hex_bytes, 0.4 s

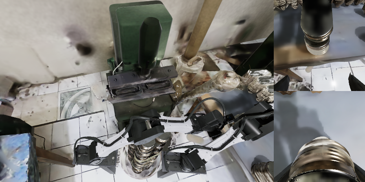R 718 736 333, 27 96 5, 18 0 -98, 83. L 463 741 280, 85 52 14, 17 0 -99, 91. Camera 842, 2 83 56, 100 -2 0

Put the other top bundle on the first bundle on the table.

8097FF80C7F98037F273F800800800800800800001
